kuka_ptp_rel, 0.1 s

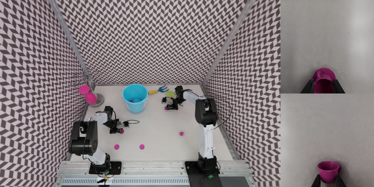R joints 8 132 99 -50 -30 -76, 445 -158 22, 3 51 -86, 100 -7 -1, 21. L joints 0 92 45 -43 26 90, 243 232 31, 0 -44 -90, -100 -1 1, 26. Camera -102 65 887, 64 2 -77, 0 -100 -2

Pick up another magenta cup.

R: PTP_REL {A1 0.00, A2 0.35, A3 2.17, A4 -1.78, A5 0.00, A6 0.01}
R: GRIP(15.1)
L: GRIP(50.9)
